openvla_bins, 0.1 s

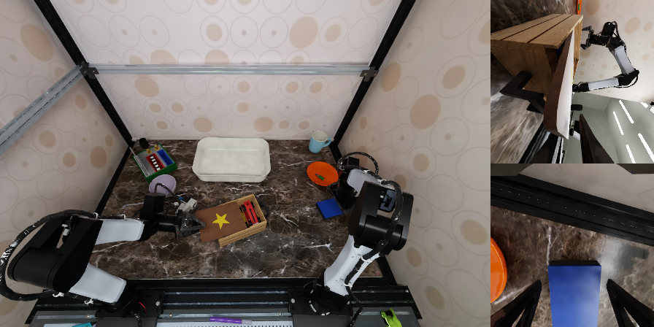R 409 170 846, 25 55 80, 28 75 -61, 91. L -156 228 710, 98 15 14, 21 -68 -71, 21. Camera 795, 1 -64 -77

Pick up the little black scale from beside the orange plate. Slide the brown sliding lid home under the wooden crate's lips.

128 129 129 128 128 128 253 128 131 131 128 128 128 63
